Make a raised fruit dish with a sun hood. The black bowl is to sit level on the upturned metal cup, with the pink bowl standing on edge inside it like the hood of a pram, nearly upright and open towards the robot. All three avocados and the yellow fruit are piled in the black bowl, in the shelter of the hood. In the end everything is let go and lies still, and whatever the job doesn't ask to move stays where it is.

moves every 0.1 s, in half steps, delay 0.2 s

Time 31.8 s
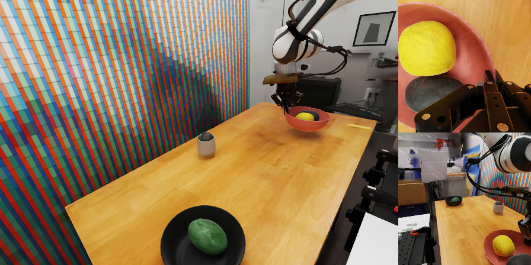C526 R589586453508599491421512560005e628453370

R462464433508476502495
R470470444506480501495
R468470443507480504495
R467470442509480505495
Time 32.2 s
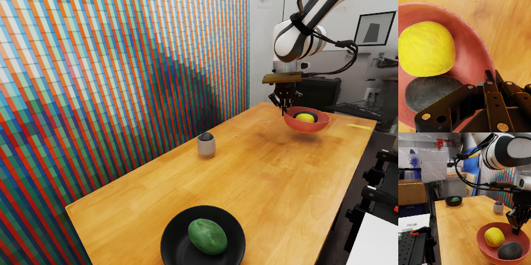C526 R582582443507600494415509552005e629448364

R461468435508478506495
R469472446507482504495
R467470442506480505495
R465468442508478506495
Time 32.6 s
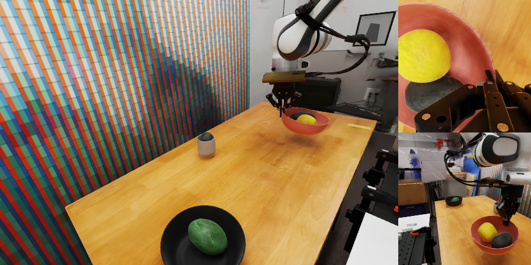C526 R576579433503600496410504544005e631444358

R459468436507476508495
R466472449506482505495
R463470445505482507495
R459470443507480508495
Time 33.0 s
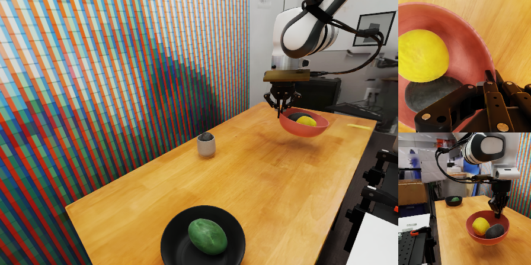C526 R570576424499600499406500534005e633441353

R452468435506478510495
R460472446504482509495
R458472442503482511495
R454472440503482513495
